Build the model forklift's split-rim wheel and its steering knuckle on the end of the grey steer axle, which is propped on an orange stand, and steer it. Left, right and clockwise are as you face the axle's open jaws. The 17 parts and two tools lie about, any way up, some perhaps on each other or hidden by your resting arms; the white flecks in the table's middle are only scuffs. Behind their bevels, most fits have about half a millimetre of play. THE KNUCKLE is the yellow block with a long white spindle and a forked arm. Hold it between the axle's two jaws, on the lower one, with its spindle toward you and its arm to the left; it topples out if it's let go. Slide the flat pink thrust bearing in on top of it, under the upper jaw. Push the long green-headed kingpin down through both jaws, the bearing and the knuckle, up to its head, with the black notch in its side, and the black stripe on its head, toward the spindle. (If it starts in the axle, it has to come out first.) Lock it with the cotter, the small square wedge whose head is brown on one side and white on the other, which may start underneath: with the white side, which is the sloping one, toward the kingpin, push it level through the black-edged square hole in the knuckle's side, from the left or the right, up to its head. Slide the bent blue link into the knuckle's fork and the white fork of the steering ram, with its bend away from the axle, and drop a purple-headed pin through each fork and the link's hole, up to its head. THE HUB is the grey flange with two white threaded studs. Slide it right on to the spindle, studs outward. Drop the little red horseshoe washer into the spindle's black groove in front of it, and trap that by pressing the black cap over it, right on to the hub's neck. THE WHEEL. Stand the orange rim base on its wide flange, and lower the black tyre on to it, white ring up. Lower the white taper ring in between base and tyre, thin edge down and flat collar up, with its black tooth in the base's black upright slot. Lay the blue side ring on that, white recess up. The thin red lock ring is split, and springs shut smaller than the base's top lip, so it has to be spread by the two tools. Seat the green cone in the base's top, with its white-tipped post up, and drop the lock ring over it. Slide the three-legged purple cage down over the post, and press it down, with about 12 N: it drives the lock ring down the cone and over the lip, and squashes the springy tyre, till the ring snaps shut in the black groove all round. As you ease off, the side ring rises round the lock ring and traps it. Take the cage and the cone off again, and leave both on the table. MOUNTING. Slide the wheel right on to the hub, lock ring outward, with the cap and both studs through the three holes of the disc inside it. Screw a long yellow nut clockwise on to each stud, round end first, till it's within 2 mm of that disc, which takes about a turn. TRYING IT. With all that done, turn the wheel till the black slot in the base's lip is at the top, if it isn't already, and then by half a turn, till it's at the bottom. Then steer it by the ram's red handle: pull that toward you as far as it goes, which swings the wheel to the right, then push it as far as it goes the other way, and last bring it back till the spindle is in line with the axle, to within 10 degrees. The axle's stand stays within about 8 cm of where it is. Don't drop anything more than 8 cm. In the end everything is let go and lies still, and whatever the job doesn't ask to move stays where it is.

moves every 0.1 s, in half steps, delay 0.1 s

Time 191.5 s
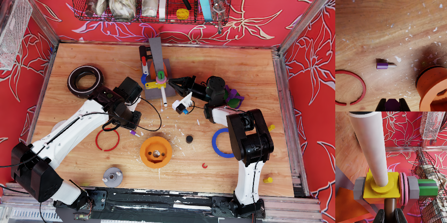C568 R501688357408499538501400500014 L468696315512599511594492467013

L537432608563516477490
L537434608565516476490
L534438607565516476490
L533442606566516478490
L535442606567516476490
